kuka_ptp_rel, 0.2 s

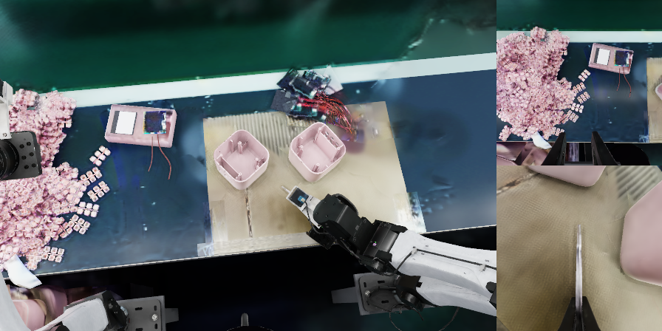R joints 51 69 14 1 13 -4, 194 -134 15, 55 31 -78, 70 -68 22, 6. L joints 13 78 99 -84 5 12, 277 359 310, 46 2 -89, 1 -100 -2, 26. Camera 1 29 958, 31 -3 -95, -11 -99 0

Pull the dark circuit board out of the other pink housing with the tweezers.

R: PTP_REL {A1 -0.08, A2 -0.01, A3 0.35, A4 -0.39, A5 -0.08, A6 0.25}
R: GRIP(27.9)
L: GRIP(26.5)
